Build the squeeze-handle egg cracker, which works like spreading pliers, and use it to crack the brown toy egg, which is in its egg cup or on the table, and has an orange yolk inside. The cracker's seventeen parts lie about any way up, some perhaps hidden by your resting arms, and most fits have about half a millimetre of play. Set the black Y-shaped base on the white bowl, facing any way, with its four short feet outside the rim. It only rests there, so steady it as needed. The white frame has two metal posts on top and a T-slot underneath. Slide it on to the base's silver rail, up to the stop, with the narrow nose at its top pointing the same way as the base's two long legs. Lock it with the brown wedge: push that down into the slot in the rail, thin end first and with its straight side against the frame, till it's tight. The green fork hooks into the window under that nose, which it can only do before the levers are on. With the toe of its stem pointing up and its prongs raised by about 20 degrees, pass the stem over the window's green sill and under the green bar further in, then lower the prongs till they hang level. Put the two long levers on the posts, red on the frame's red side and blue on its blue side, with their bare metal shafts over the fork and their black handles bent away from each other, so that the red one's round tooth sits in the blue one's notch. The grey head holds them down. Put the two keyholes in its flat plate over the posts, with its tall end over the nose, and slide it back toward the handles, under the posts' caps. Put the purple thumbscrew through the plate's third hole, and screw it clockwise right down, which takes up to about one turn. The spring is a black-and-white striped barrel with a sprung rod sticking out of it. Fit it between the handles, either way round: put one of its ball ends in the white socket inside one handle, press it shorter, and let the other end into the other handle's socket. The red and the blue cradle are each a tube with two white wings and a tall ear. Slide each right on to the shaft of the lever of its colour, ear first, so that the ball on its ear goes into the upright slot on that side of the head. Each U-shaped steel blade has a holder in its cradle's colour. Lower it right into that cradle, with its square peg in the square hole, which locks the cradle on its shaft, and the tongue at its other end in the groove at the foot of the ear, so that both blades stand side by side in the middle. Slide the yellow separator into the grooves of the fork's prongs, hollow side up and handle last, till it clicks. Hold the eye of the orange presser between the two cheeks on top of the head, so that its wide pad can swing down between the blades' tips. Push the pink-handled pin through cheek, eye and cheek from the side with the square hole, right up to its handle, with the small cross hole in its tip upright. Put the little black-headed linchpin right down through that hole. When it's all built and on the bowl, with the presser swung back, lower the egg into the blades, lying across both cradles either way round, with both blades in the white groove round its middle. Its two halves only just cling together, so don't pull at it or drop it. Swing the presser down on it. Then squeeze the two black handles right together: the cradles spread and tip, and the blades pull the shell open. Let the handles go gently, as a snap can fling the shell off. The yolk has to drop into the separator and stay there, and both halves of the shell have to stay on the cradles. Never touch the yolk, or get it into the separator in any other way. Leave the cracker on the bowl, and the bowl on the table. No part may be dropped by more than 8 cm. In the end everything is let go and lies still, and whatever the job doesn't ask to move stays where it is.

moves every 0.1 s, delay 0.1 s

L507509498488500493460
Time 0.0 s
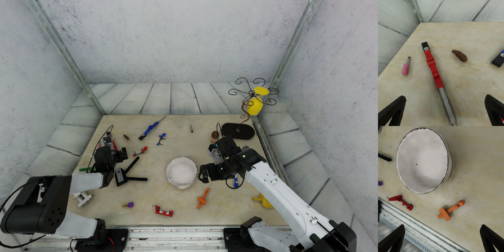C548 R519658321457588519588537531098 L393678364474543586596512524097

L513518495476500486460
L518516486467498480468
L522512475462497477488
L524509453457494476494
L526507436453492477500
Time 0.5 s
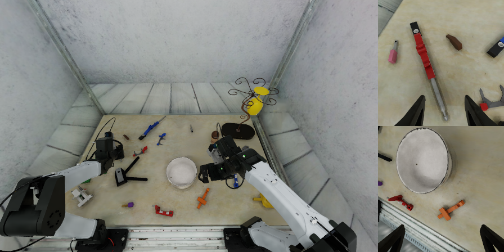C548 R519658321457588519588537531098 L397679364482569570597502523047

L526498420452490478500
L525487411452488480500
L521480410454486483500
L519476412456486485500
L515490428467489490500
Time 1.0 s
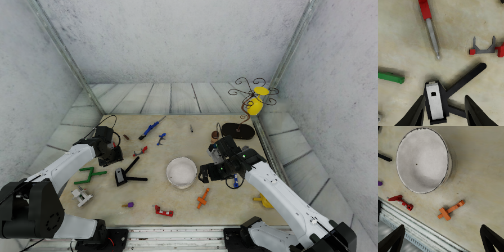C548 R519658321457588519588537531098 L405673344496596527593493536047

L511504443477493494500
L507508461485496497500
L504504475491498498500
L503497485495498499500
L502497488497499500500
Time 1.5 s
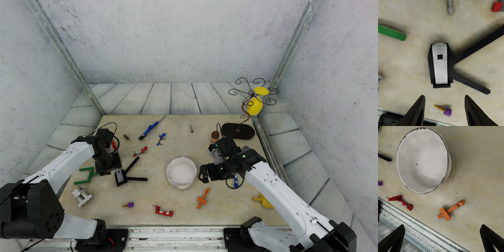C548 R519658321457588519588537531098 L407673331501600506590496544047

L502497489497499500500
L502497489497500500500
L502497489497500500500
L501497489497499500500
L501497489497499500500
L501497489497500499500
L501497489497500500500
L501497489497500500500
L501497489497500500500
L501497489497500500500
L501497489497500500500
L501497489497500500500
L501497489497500500500
L501497489497500500500
L501497491
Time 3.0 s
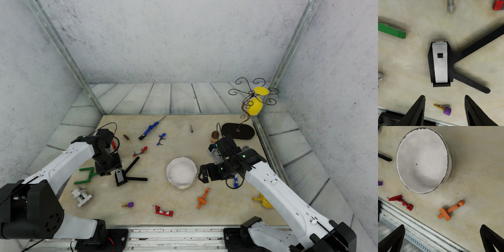C548 R519658321457588519588537531098 L408673330502600505589496545047

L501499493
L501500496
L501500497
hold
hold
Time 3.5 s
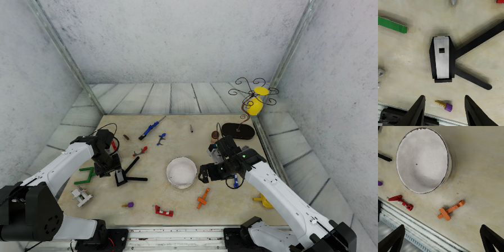C548 R519658321457588519588537531098 L408672328502600503590497544047

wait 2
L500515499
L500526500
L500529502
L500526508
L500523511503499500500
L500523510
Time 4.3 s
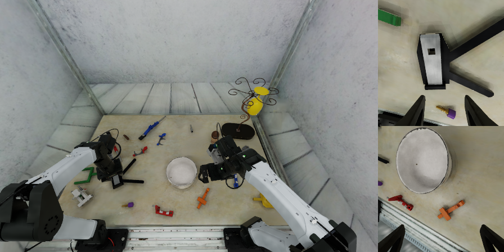C548 R519658321457588519588537531098 L408680326501600501589498545047

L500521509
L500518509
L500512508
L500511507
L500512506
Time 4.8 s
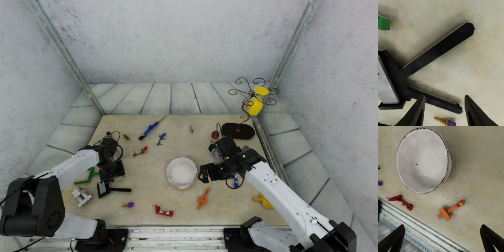C548 R519658321457588519588537531098 L408685327502600503589497545047

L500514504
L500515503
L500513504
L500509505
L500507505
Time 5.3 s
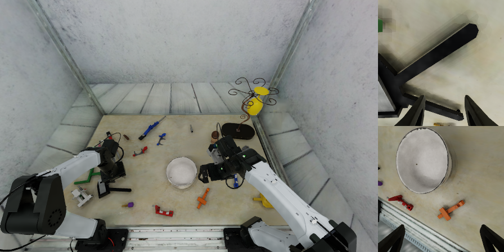C548 R519658321457588519588537531098 L408688327502600503589497545047

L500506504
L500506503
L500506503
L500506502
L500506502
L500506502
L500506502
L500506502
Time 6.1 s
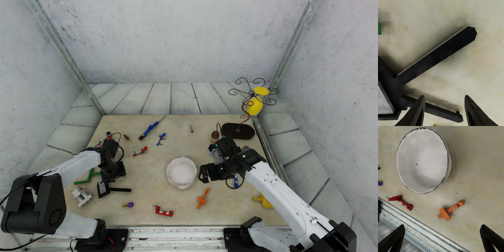C548 R519658321457588519588537531098 L408688327502600504589497545047

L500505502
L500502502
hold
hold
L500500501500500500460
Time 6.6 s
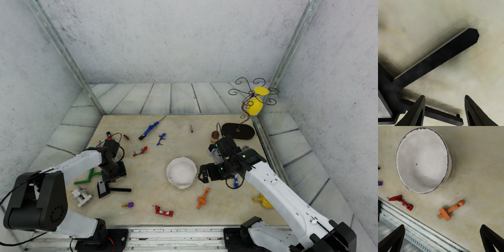C548 R519658321457588519588537531098 L408690328502600503589497545047

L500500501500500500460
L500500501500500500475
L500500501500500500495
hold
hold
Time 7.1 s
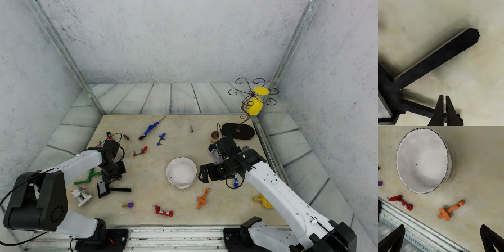C548 R519658321457588519588537531098 L408690328501600502589498545000

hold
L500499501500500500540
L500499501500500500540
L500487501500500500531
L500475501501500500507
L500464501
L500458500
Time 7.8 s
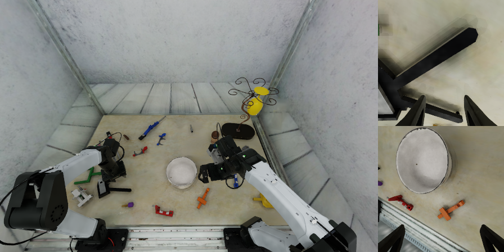C548 R519658321457588519588537531098 L408688328501600502589498545045

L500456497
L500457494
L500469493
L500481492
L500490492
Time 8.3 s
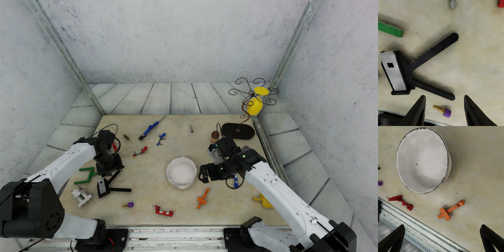C548 R519658321457588519588537531098 L408675330502600504589497545045

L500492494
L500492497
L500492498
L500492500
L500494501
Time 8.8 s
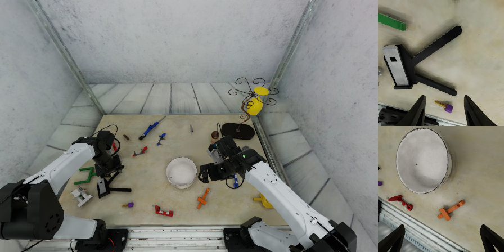C548 R519658321457588519588537531098 L408674328501600502589498545045

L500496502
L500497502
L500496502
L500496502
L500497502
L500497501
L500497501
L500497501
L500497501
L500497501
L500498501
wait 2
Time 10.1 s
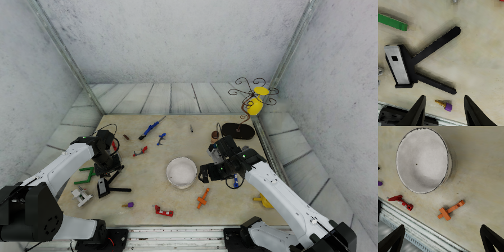C548 R519658321457588519588537531098 L408672328502600503589497545045

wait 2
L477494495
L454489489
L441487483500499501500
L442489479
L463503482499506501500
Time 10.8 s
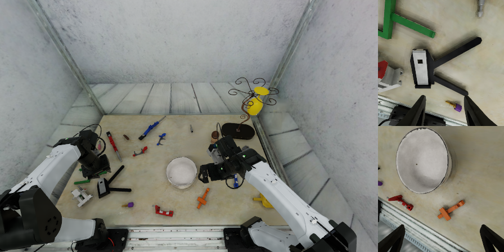C548 R519658321457588519588537531098 L395669325501600505586496551045

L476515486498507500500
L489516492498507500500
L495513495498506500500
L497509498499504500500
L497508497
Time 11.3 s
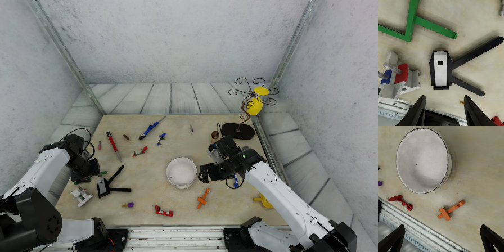C548 R519658321457588519588537531098 L387670321501600504588497547045

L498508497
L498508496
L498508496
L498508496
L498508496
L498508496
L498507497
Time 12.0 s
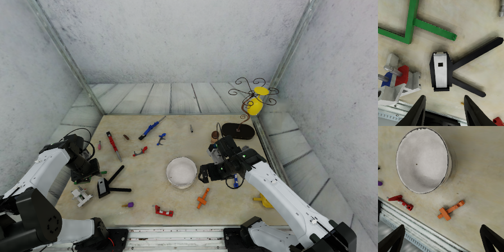C548 R519658321457588519588537531098 L387671322501600504589497546045

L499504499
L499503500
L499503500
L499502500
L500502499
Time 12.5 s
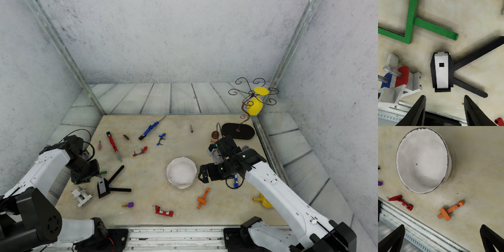C548 R519658321457588519588537531098 L387672321501600504589497546045

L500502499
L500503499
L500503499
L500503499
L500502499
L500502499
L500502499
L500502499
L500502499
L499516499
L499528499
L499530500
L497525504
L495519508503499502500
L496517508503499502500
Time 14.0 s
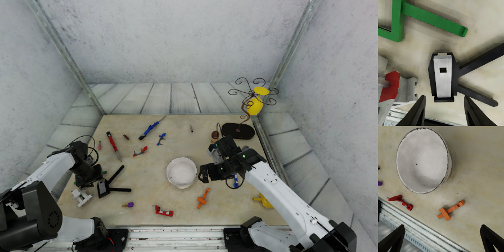C548 R519658321457588519588537531098 L387681319503600501589497546045

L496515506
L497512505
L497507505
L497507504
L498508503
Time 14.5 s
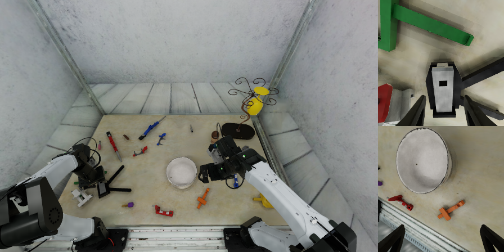C548 R519658321457588519588537531098 L387686320502600502589497546045

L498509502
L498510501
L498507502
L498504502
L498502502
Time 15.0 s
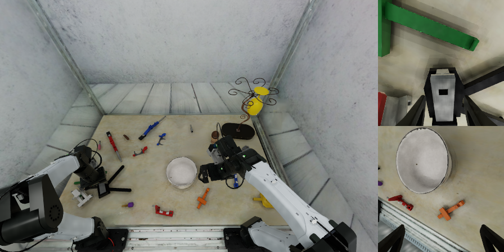C548 R519658321457588519588537531098 L387690321502600502589497546045

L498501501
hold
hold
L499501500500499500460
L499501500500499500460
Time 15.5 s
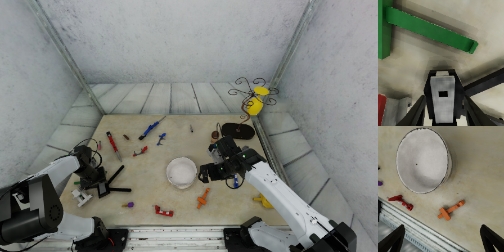C548 R519658321457588519588537531098 L386690321502600503589497546035

L499501500500499500475
L499501500500500500475
L500501500500500500475
hold
L500486499
L500471499
L509460509500502500490
L517451522502504501490
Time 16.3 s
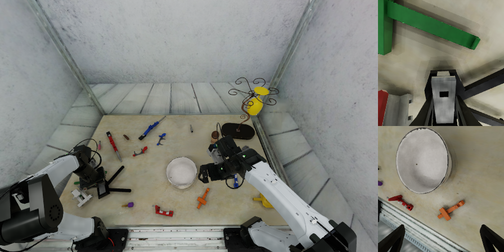C548 R519658321457588519588537531098 L386688320502600501589497546026

L536453537503508501490
L553459544501511500490
L566469542499511499490
L571475537498509499490
L576476527498508499490
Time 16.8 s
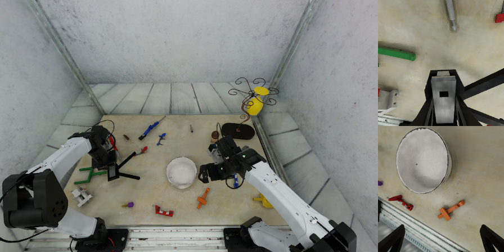C548 R519658321457588519588537531098 L403674338501600504595498530026

L578475521499507499490
L581476513499507499490
L582478506499507499490
L582480496498507499490
L582481489498506499490
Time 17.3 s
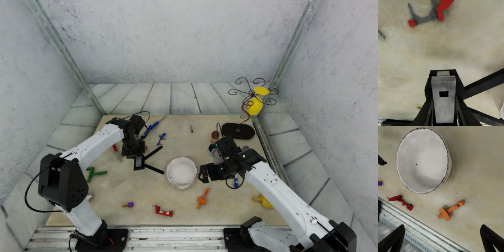C548 R519658321457588519588537531098 L437667347502600504599497512026

L579484481498506499490
L577486476499506499490
L559496477499504499490
L543505480
L522505488
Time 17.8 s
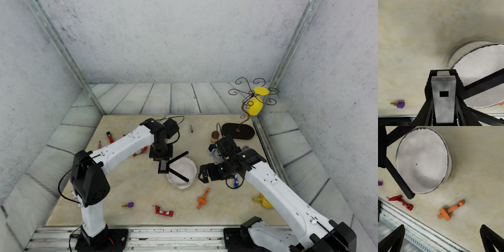C548 R519658321457588519588537531098 L467665340503600503600498497026

L510501497500497499490
L505497500
L504496500
L504496500
L504496500
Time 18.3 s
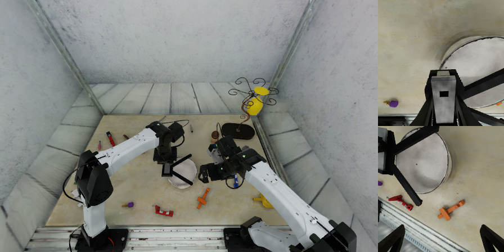C548 R519658321457588519588537531098 L470667338502600502600498498026

L504496499
L504496500
L504496500
L504496500
L504496500
L504496500
L503496500
L503496500
L503496500
L504496500
L503496500
L503496500
L503496500
L503496500
L503496501
L502496501
L502497500
L502498500
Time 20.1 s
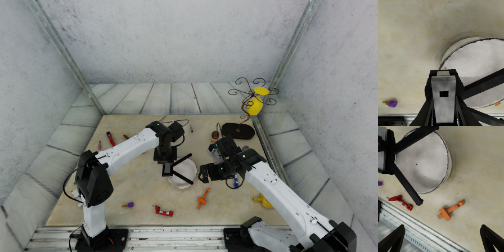C548 R519658321457588519588537531098 L471667338502600502600498499026

L502498499
L500501502
L499503503
L499505504
L500508503
L499511502
L498513501
L497513500
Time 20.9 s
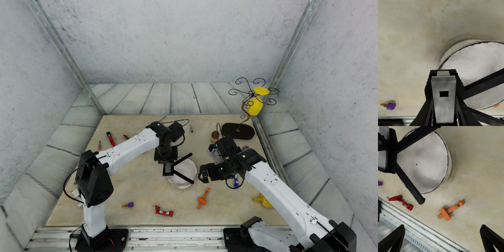C548 R519658321457588519588537531098 L471668339503600503600497499026

L498510500
L498507500
L498505500
L498505500
L497505499
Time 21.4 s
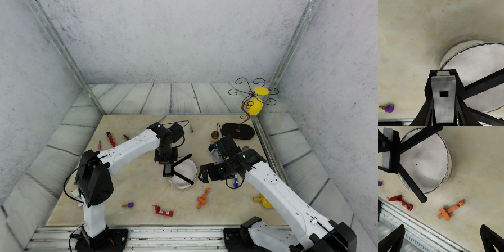C548 R519658321457588519588537531098 L471669339503600503600497500026

L497505499
L497505499
L497505499
L497505499
L498504499
L499502500
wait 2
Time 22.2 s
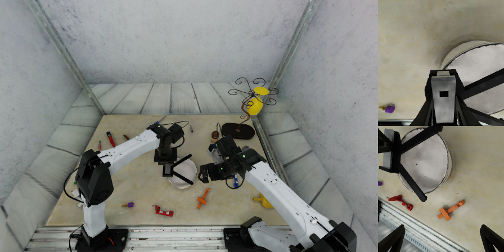C548 R519658321457588519588537531098 L471670339503600503600497500026

L500504500
L499506500
L499507500
L499508500
L500508501
L501507501
L501506501
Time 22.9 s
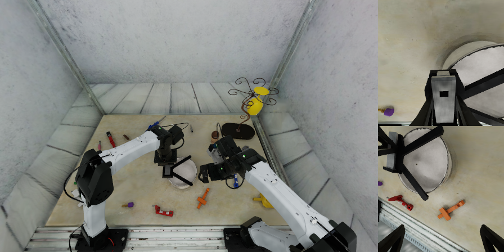C548 R519658321457588519588537531098 L470673339502600502600498499026

L501507502
L500507501
L500504501
L500500500
L500500500
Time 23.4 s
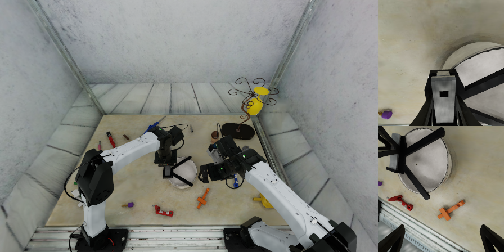C548 R519658321457588519588537531098 L470675339503600502600497499026

hold
hold
L501500501500500500514
L501500501500500500511
L501500501500500500509
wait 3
L500485501
L500469500
